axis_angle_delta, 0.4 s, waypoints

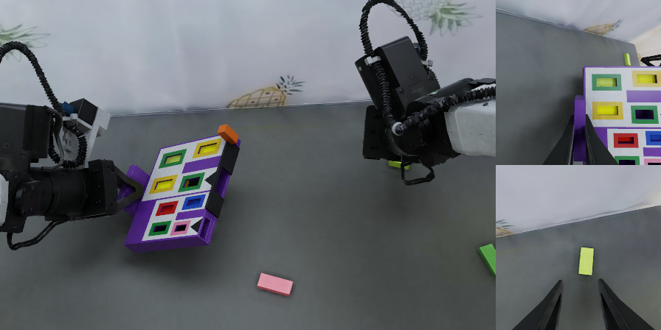R 367 -211 77, 56 -15 -81, -21 -98 4, 48. L 319 154 58, 39 -65 -66, -29 -76 58, 12. Camera -183 35 808, 58 -4 -81, -7 -100 0

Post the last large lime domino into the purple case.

right position: 1.1 -1.7 -6.0; rotation: 0.07 -0.65 -0.75 8.5; gripper: 4.9
left gripper: 0.0
